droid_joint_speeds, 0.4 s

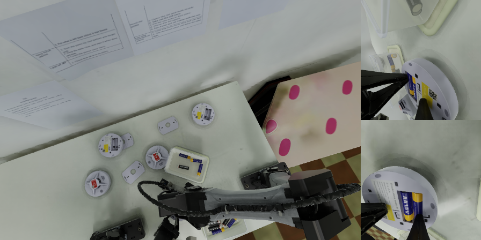R joints 79 102 64 -45 -10 40, 35 25 49, -15 16 -98, 62 -76 -22, 0. L joints -117 68 19 -16 -43 35, 10 74 49, 48 -57 -66, -40 53 -75, 0. Camera 155 -6 746, 26 -8 -96, -34 -94 -1

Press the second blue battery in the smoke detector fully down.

[-0.05, -0.25, 0.11, -0.31, 0.03, -0.05, 0.57, -0.03, -0.12, 0.16, -0.15, -0.15, -0.05, 1.00]
